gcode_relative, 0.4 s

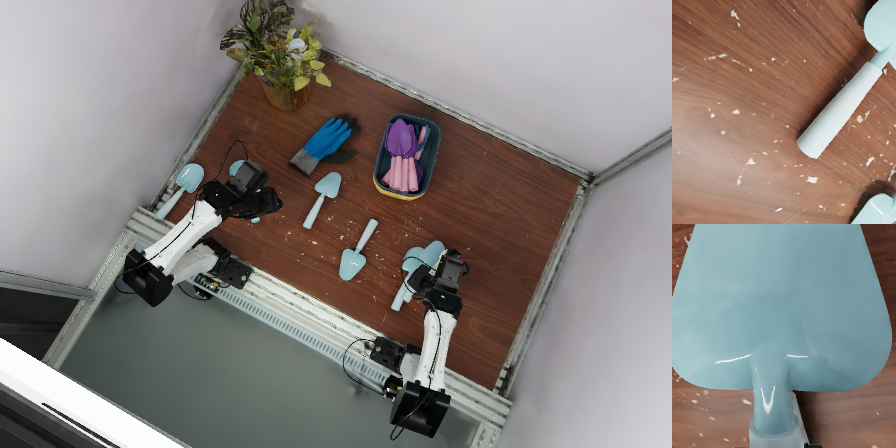R 224 -232 97, 28 26 -92, -16 -94 -31, 20. L 204 222 140, 29 -31 -91, 56 -72 42, 52. Camera -36 -100 1482, 20 10 -97, 46 -89 0

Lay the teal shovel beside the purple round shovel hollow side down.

T1 G91 G1 X-2.1 Y-25.5 Z-10.5 A-8.8 B0.4 C-1.7 S14.3
T2 G91 G1 X1.0 Y23.1 Z-5.5 A7.9 B3.4 C2.8 S51.7
